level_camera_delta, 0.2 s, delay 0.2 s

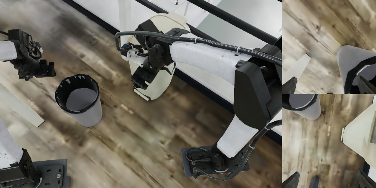R 28 627 392, -26 95 18, 50 -3 87, 91. L -403 750 463, 1 97 25, 99 -3 10, 92. Camera 1080, 3 89 45, 100 -3 0

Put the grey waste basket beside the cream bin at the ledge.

R386552471498470500501 L499463510507500501500
